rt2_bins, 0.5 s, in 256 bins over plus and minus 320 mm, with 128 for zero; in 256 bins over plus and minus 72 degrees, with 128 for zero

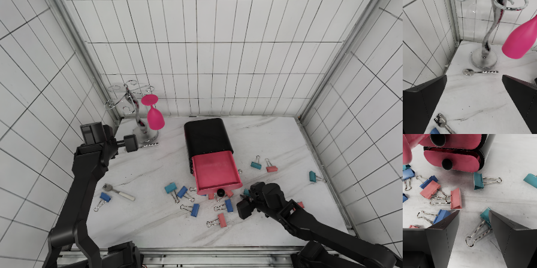R 240 -133 58, 62 42 -66, 48 -87 -10, 44. L 386 400 234, 76 19 -62, 24 -97 0, 86. Camera -41 58 802, 64 0 -77, 0 -100 0

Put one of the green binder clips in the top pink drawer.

0 146 132 121 123 120 130 124 128 128 128 128 128 128 0
